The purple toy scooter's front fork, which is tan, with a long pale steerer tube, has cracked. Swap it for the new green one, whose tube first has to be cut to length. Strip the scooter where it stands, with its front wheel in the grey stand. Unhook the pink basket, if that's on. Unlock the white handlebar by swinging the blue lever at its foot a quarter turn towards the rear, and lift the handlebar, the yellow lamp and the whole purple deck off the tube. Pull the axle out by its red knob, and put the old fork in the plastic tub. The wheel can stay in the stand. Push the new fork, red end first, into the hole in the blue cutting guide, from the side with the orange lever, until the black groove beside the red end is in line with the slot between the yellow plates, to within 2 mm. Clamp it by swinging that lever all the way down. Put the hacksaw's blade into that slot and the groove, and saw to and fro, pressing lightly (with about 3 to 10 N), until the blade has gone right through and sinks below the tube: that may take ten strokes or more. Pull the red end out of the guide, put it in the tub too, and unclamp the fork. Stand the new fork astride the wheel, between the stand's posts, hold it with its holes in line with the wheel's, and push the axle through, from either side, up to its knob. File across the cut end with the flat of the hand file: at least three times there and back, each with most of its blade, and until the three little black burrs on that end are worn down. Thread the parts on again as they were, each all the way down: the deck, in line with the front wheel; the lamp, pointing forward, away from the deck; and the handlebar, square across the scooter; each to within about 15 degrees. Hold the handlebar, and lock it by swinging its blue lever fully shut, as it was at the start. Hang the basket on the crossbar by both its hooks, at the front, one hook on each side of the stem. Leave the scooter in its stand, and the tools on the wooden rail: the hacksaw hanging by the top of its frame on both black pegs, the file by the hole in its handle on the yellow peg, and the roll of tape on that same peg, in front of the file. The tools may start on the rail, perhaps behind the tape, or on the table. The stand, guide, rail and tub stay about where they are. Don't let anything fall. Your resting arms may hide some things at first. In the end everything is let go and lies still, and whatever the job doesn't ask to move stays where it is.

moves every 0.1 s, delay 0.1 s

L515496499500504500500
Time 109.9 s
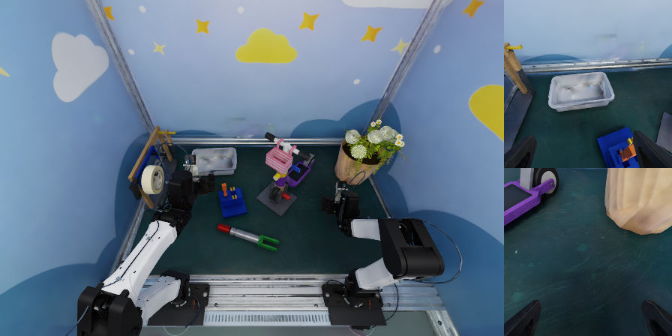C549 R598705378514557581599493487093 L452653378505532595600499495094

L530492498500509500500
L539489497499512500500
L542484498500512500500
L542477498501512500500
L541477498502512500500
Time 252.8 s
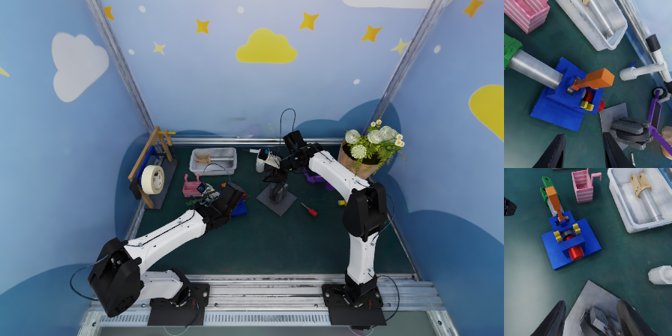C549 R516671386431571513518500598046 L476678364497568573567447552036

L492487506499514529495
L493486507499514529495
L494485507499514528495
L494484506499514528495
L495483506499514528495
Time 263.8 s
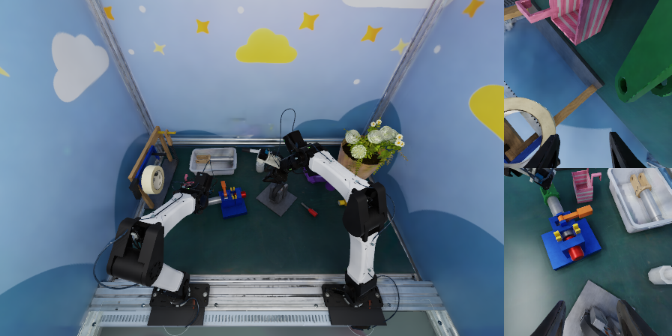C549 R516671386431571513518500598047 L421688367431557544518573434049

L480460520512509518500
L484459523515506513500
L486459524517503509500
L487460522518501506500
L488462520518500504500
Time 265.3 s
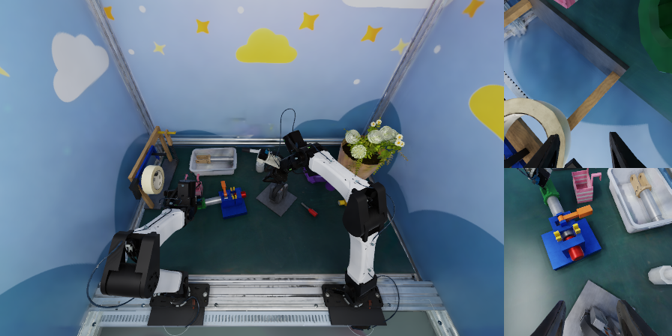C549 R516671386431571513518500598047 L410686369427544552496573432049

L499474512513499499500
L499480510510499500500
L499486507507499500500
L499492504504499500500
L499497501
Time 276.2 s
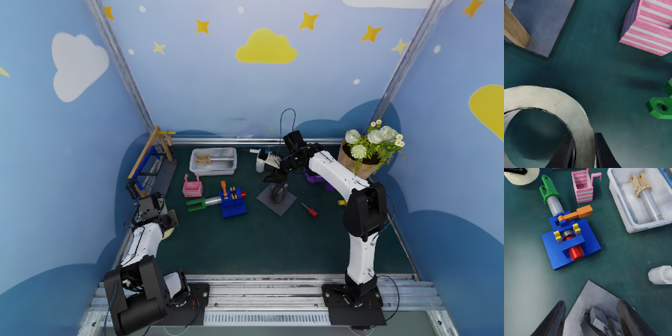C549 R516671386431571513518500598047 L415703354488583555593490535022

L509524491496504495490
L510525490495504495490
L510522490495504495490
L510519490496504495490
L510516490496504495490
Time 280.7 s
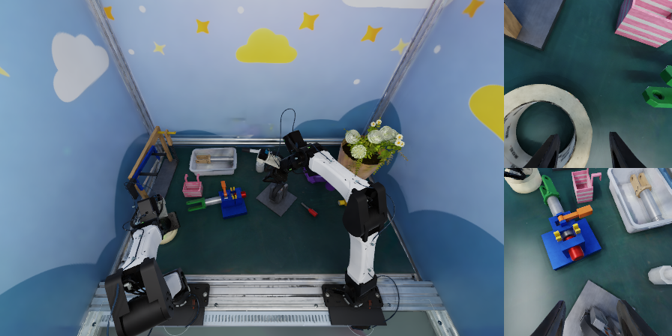C549 R516671386431571513518500598047 L416699352492582556594488532049

L488447490495510500500
L487444489495513500496
L490444489494516500500
L494446488494518499493
L495447488493518498495
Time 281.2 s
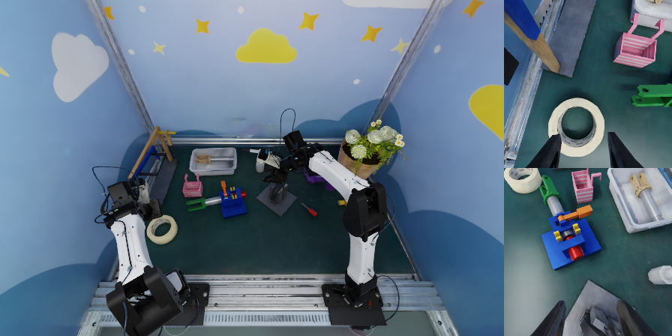C549 R516671386431571513518500598047 L405670352491582557597496522043

L494448489494519498493
L493448491494519498495
L486457500495521498500
L480465509495523498500
L483486513496520497500
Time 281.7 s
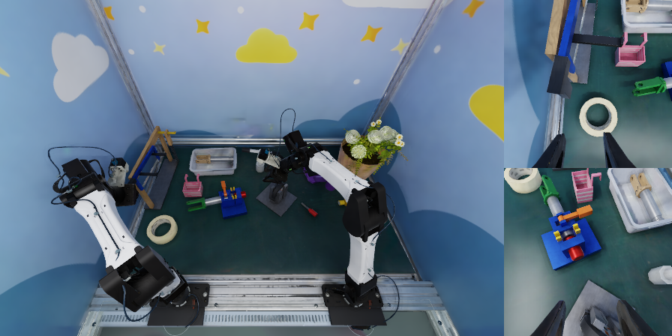C549 R516671386431571513518500598047 L394650353495583556600503505038

L492502512497515496500
L501510508498511495500
L501506508499508496500
L499504509500506496500
L498502509501505496500
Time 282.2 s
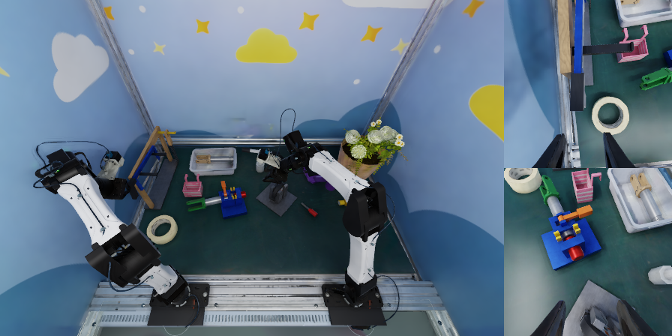C549 R516671386431571513518500598047 L389652357501585552600503492038

L499502509501504496500
L498501509502504496500
L497501509502503496500
L498501509502503496500
L499500508502502497500
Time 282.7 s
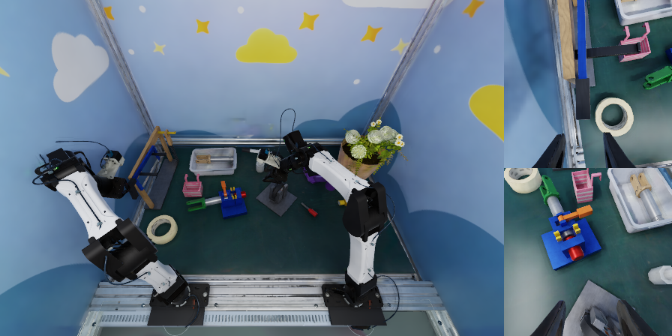C549 R516671386431571513518500598047 L387653359503586551599503489038

L500498506502502497500
L501497505502501497500
L501498505502501496500
L502498505502501496500
L502499505502501496500
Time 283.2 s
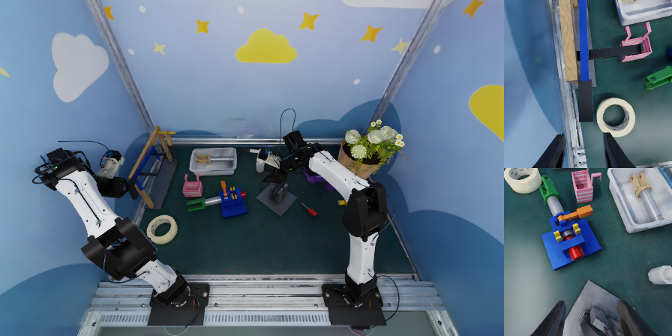C549 R516671386431571513518500598047 L387653359503585552599503488038

L502499503501501496500
L502500501501501497500
L502500500
L502500499
L502501499
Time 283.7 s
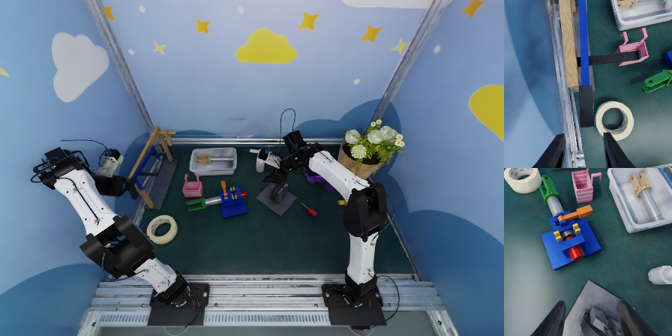C549 R516671386431571513518500598047 L387653360506584553599501487038

hold
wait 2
L501506503
L501512507
L501518510
L500520512
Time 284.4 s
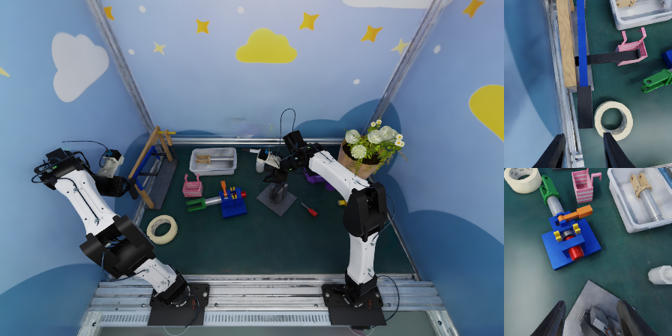C549 R516671386431571513518500598047 L388655361507585553599499487038

L500518513
L498515513
L498513511501498502500
L497509508500498502500
L497509507500498502500
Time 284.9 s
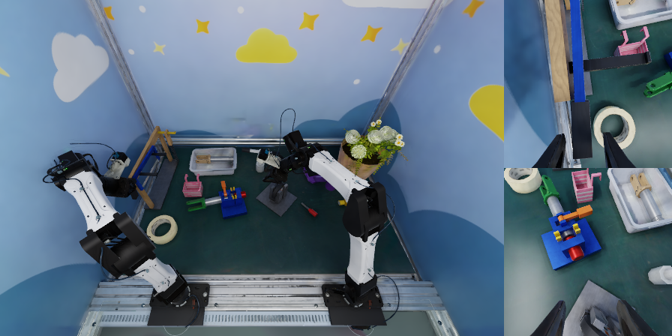C549 R516671386431571513518500598047 L389660365508584553599499486038

L497509506500498502500
L498512506499498502500
L498512506499498502500
L498511506499498502500
L497509504499498502500
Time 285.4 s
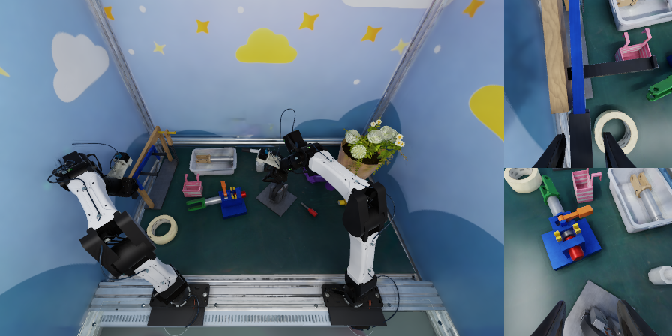C549 R516671386431571513518500598047 L389663367508584554599499486038

L496507502499497502500
L496506501498497502500
L497506501498498502500
L497506500498498502500
L497506501498498502500
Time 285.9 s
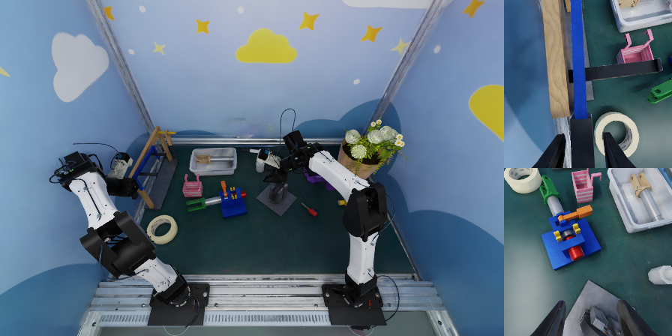C549 R516671386431571513518500598047 L389663367507584554599500487038

L498505500
L498503500
hold
hold
hold
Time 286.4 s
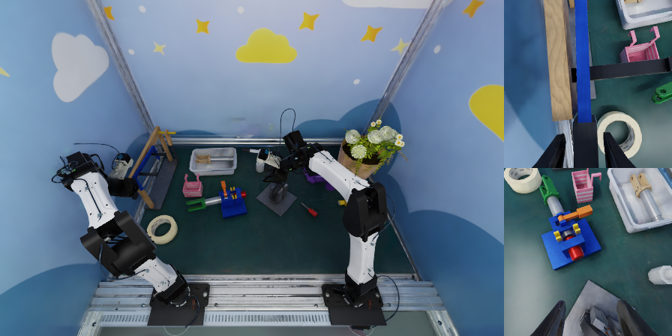C549 R516671386431571513518500598047 L388664367505585553599501488038

hold
hold
L501500500500500500462
L501500500500500500462
L501500500500500500483
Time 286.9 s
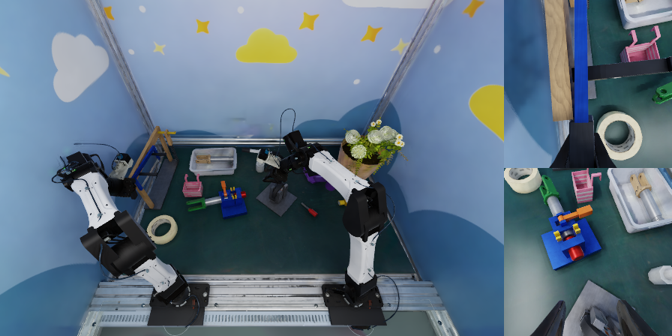C549 R516671386431571513518500598047 L388665367505585553599501488016

L501499500500500500485
L501499500500500500485
L500499500500500500485
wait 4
L500493500
L501486500
L500480500
L500475501
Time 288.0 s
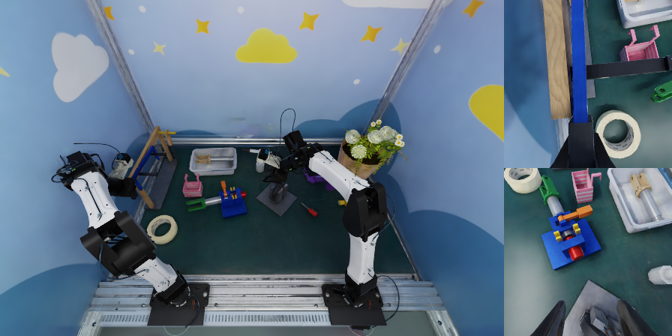C549 R516671386431571513518500598047 L388663366505586551599500489016

L499480502
L500487502
L500493502
L499493503
L498493505503501500490
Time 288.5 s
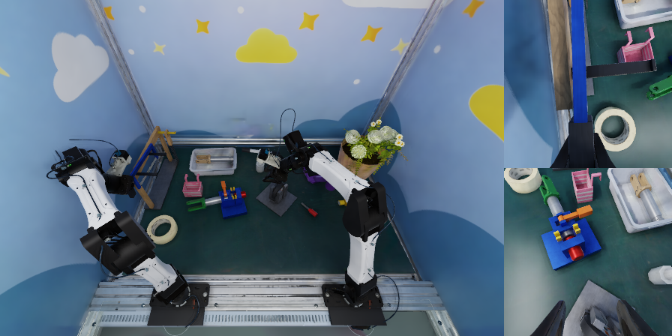C549 R516671386431571513518500598047 L389660366506586551599500489016

L498493505503501500490
L498494504503501500490
L500496503
L501497502
L502498502
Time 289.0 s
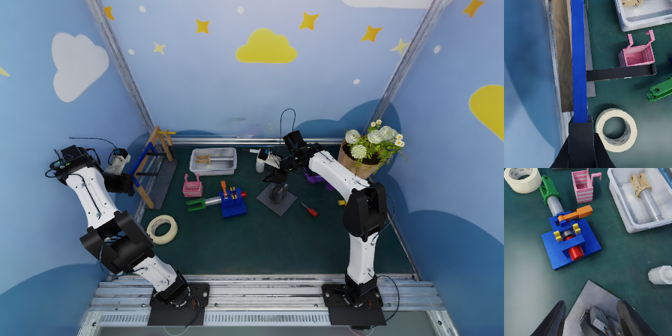C549 R516671386431571513518500598047 L388659367505585552599501489016

L501498502
L501499502
hold
hold
hold
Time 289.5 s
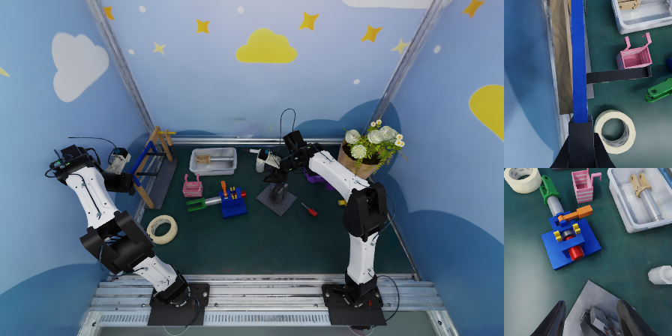C549 R516671386431571513518500598047 L389658367506585553599500488016

hold
L510500499
L521500499500498500490
L530501497500497500490
L536499495500496501490
L532496493501494503490
L528496493501492503490
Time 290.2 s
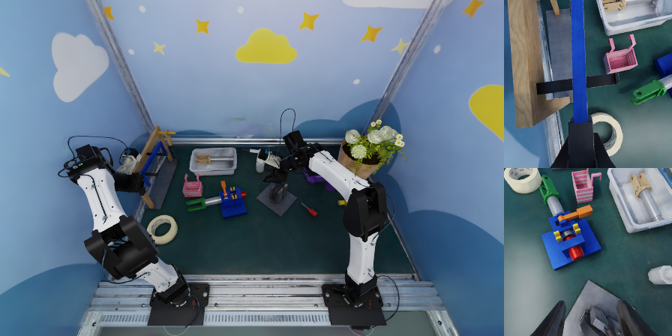C549 R516671386431571513518500598047 L402658368509584553599498486016

L526499493500491503490
L525501494499491503490
L524501494499491503490
L523501494500490503490
L526503492500489504490
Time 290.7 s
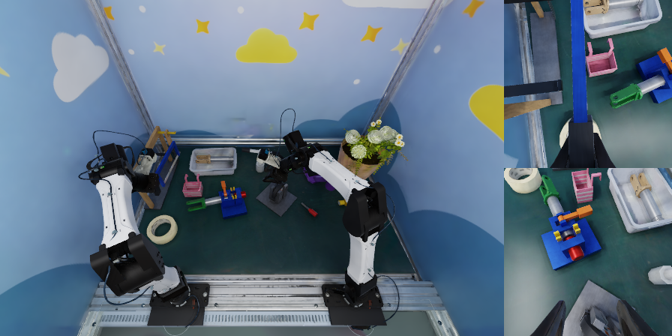C549 R516671386431571513518500598047 L415658367509584553599497488016

L530506490500488504490
L532507490500487504490
L530508491501486504490
L527508492502484504490
L525508493502483504490
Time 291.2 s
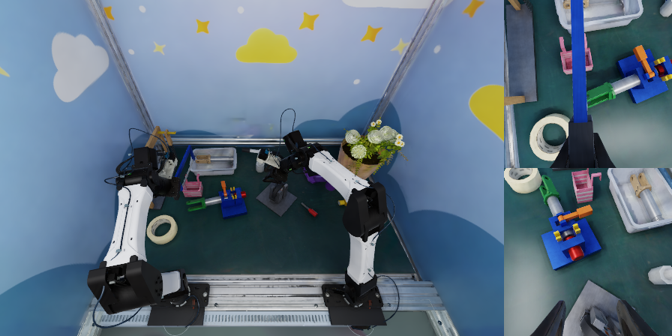C549 R516671386431571513518500598047 L434662363507586551600497491016

L514505495503484504490
L514504497504484504490
L516505497504484505490
L523506495504484505490
L516505497504485505490
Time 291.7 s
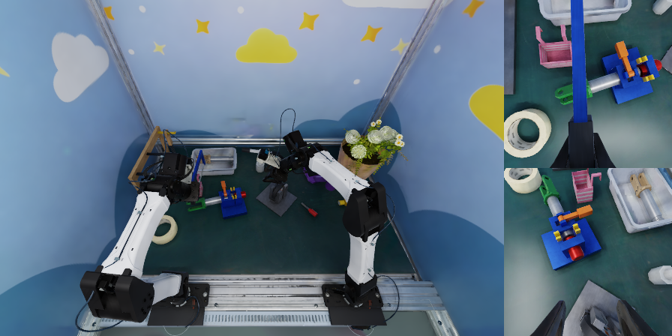C549 R516671386431571513518500598047 L452665360505587549600496496016

L513505497505483505490
L513506499505482505490
L520508498505483506490
L514509500504485505490
L512508501504484506490
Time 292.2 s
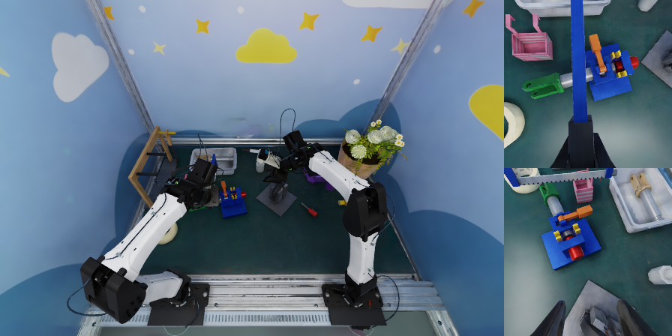C549 R516671386431571513518500598047 L466668356502587549600496502016

L514506501505483506490
L520506501506483506490
L515501502507485506490
L512498503508484506490
L510496504508484506490
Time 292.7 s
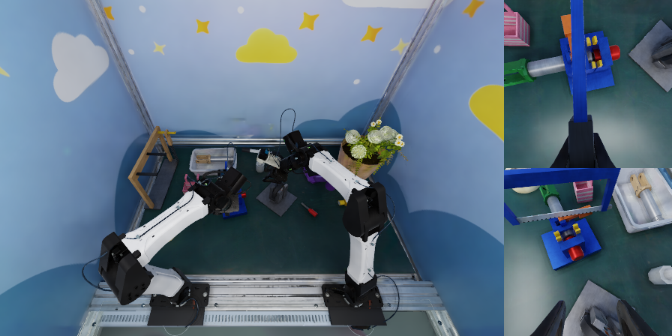C549 R516671386431571513518500598047 L480673354498588547599496511016

L511497504508485507490
L508498503508487507490
L501498503508488507490
L494499505508489507490
L490500506508490508490
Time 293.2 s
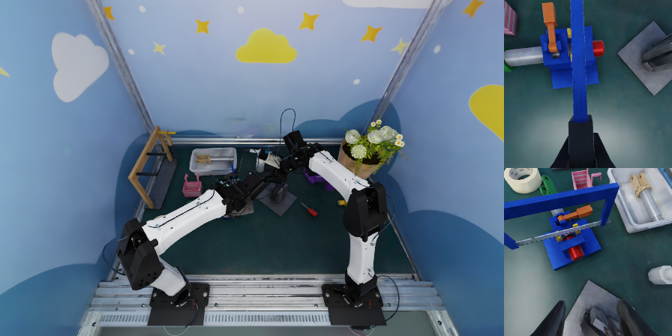C549 R516671386431571513518500598047 L489676352496589546598496518016

L488501507508492508490
L488501508508493508490
L488501508508494508490
L489503508508494508490
L489505507508494509490
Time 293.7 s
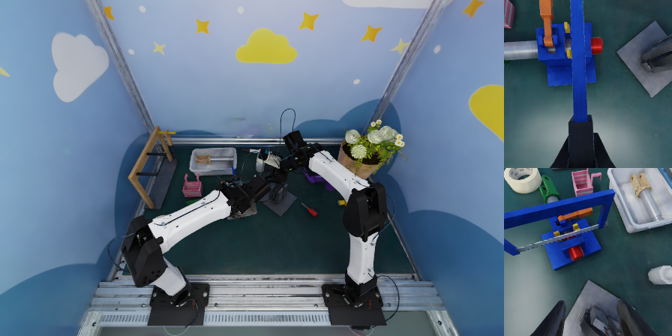C549 R516671386431571513518500598047 L491677352495589546598495520016

L487504507508494509490
L484502507508495509490
L482501508508495509490
L481501507507495510490
L481500507507495510490
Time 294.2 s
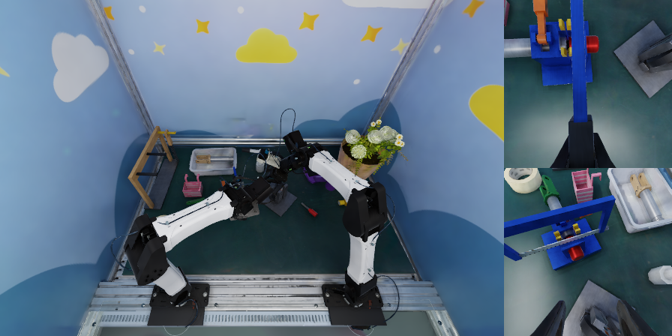C549 R516671386431571513518500598047 L493678352495588546598494521016

L481500507507495510490
L482499506507496510490
L485498506506497508490
L488497505505498506490
L491496504504498505490
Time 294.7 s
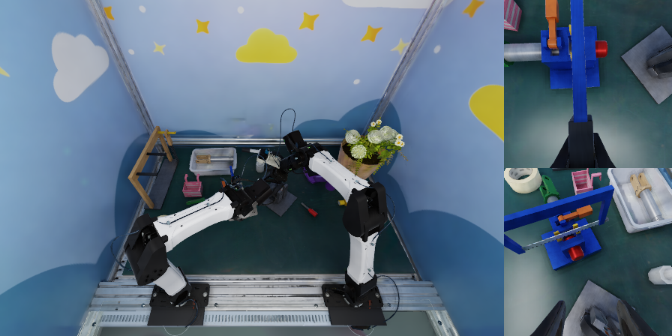C549 R516671386431571513518500598047 L490679353490586549597498523016

L492497504503498504490
L494497503502499503490
L498498501
hold
hold
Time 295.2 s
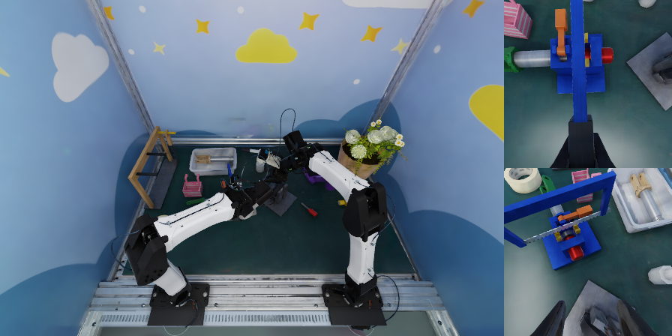C549 R516671386431571513518500598047 L488678353485584552597502524016

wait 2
L501503501500500498490
L501506502
L501510502
L502512501
L504513501
L504514500
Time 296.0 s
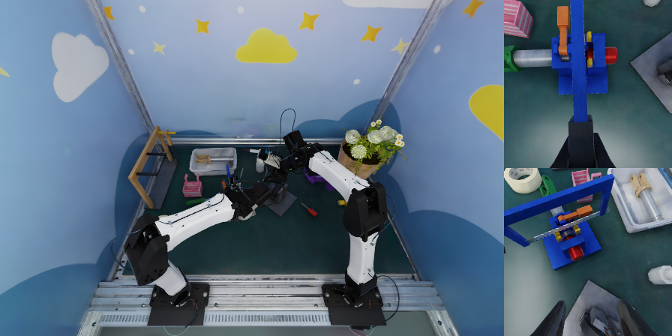C549 R516671386431571513518500598047 L487680354485584553597502525016

L504513498
L503513497
L502512496
L502513496
L501514496
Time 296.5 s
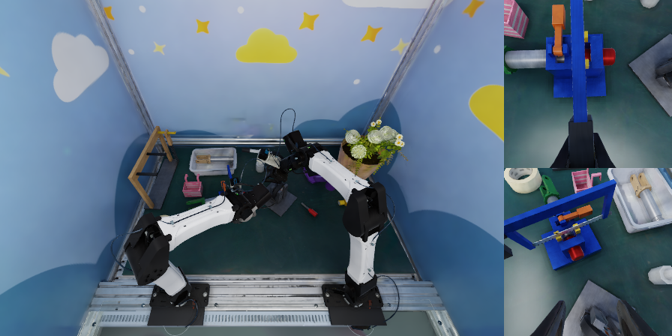C549 R516671386431571513518500598047 L488684355486583554597500525016

L501515496
L501514496
L502511496
L502509496
L502508496
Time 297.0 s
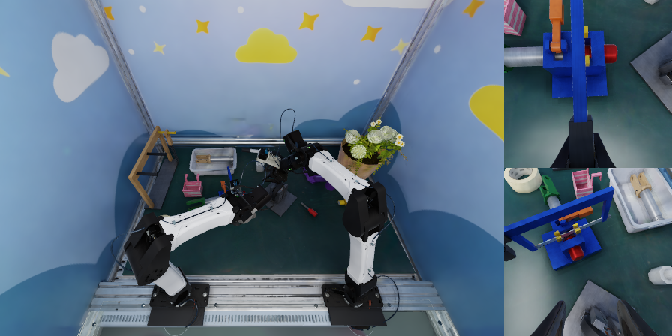C549 R516671386431571513518500598047 L488686355486583554597500525016

L502508496
L502508496
L502508496
L501507496
L501504497
L501502498
L501502498
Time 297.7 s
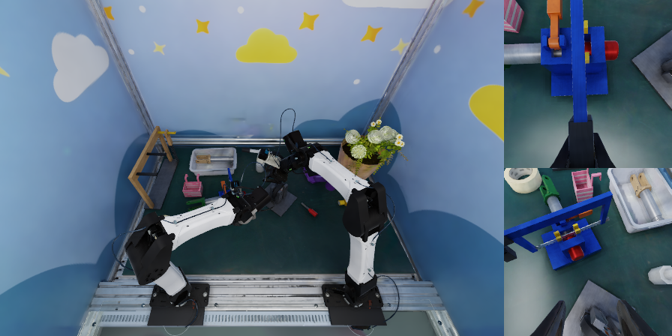C549 R516671386431571513518500598047 L488687354486584553597500525016

L501502498
L501502498
L501502498
L501502498
L501502498
L500502498
L500502498
L500502498
L497504513
L493505528
L493505529
L500505505
L507501480500503501490
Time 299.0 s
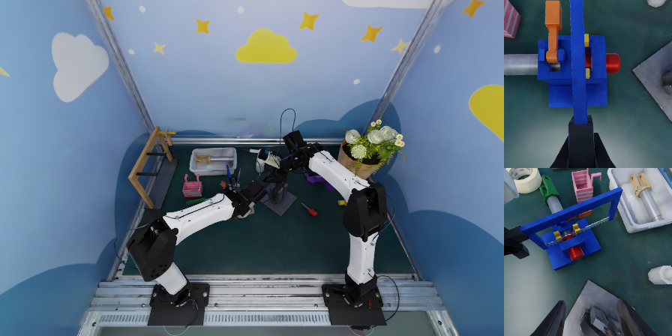C549 R516671386431571513518500598047 L487688361488584553596498526016

L506501475
L507500466
L508499461
L507498467
L501496493
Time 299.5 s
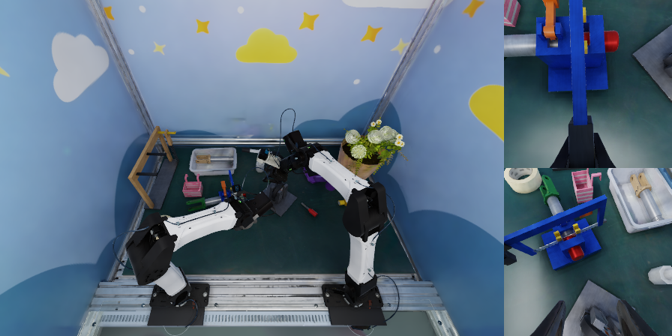C549 R516671386431571513518500598047 L490690348486584553597501523016

L493496520
L493495526
L493496533
L492496538
L493496534
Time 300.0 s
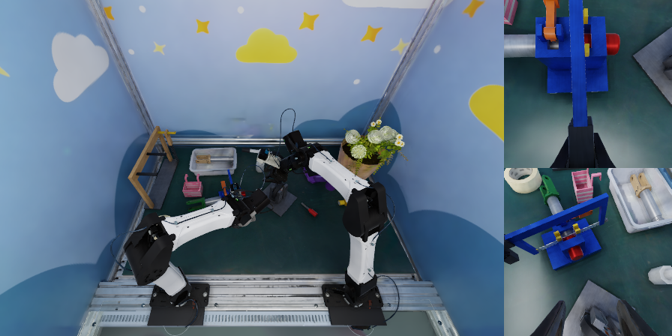C549 R516671386431571513518500598047 L487690356488585552597498525016

L499497509
L507498482
L507498477
L507498468
L507496462
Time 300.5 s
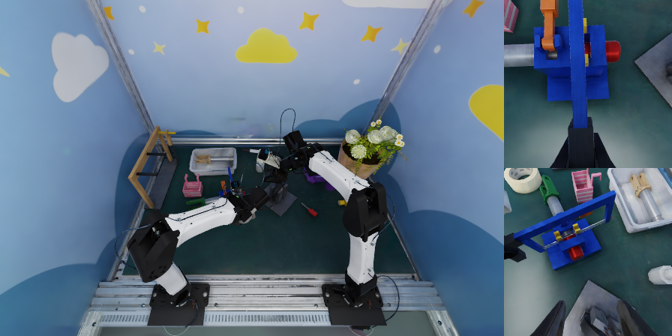C549 R516671386431571513518500598047 L488693352486586549597502523016

L507492470
L500485502505497497490
L493482531506497497490
L493483537507498497490
L492482545508499499490
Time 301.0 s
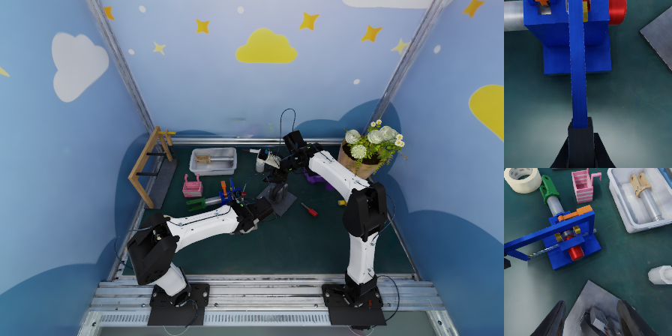C549 R516671386431571513518500598047 L489694350489588547597499524016

L491484548508500501490
L492484543507500502490
L498484517508500502490
L505484491507501502490
L504484486507500502490
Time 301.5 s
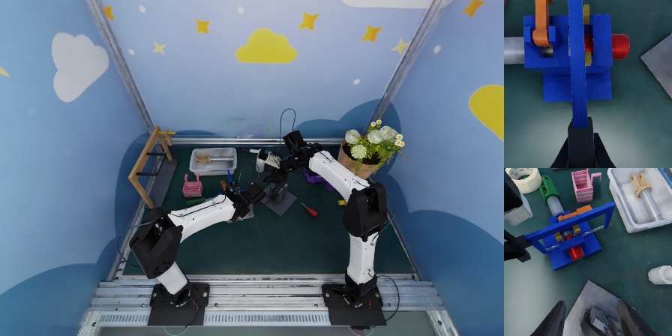C549 R516671386431571513518500598047 L487695356489588546597500523016

L505483478508499502490
L507481476509498500490
L505480481510497499490
L498480508510497498490
L492480536510497498490
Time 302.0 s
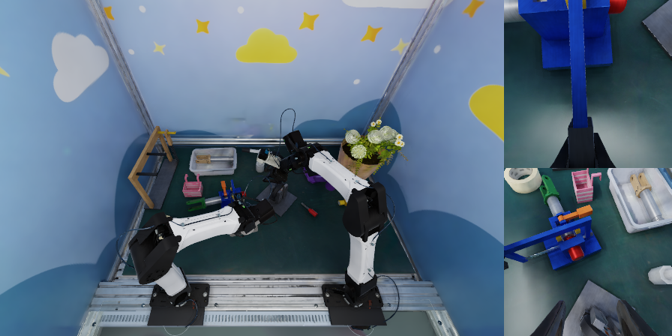C549 R516671386431571513518500598047 L490696345487589545597503522016

L492481541510498498490
L491481546510499499490
L491483548509500501490
L492483544508500502490
L497484521508500503490
